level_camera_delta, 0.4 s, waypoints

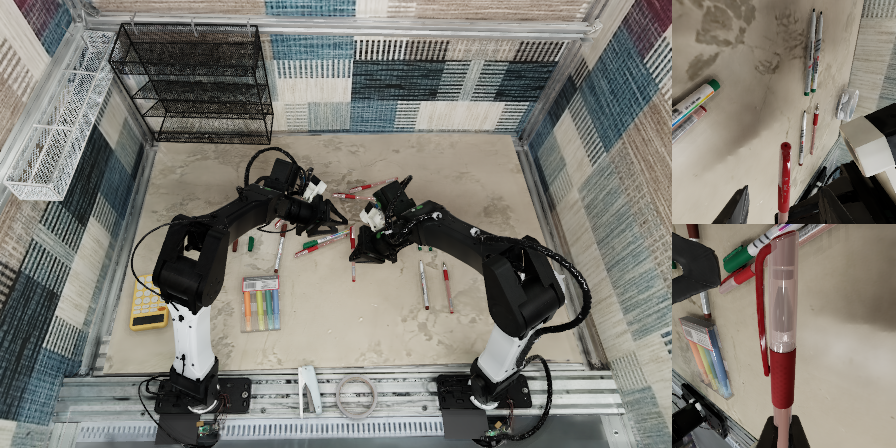R 55 895 434, -61 79 -3, 79 61 -1, 8. L 10 877 513, 83 56 0, 56 -83 3, 41. Camera 980, 1 86 51, 100 -1 0

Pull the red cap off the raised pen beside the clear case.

R500499500500500500492 L525521513501500500501
